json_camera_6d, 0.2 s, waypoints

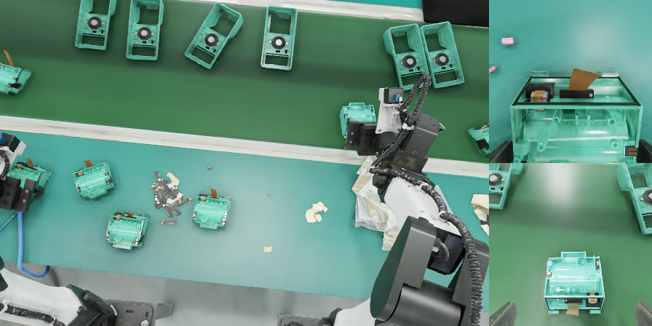R 283 -92 857, -5 -57 82, 100 -2 4, 94. L -503 51 860, 9 0 100, 96 27 -9, 93. Camera 865, 1 -33 -94
{"right": {"position": [0.283, -0.092, 0.857], "rotation": [0.002, -0.823, -0.569, 0.999, -0.024, 0.038], "gripper": 0.094}, "left": {"position": [-0.503, 0.051, 0.860], "rotation": [0.269, -0.963, -0.025, 0.959, 0.270, -0.089], "gripper": 0.093}}

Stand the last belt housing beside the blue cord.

{"right": {"position": [0.283, -0.093, 0.857], "rotation": [0.003, -0.823, -0.569, 0.999, -0.023, 0.038], "gripper": 0.094}, "left": {"position": [-0.501, 0.055, 0.839], "rotation": [0.253, -0.967, -0.019, 0.962, 0.254, -0.103], "gripper": 0.094}}
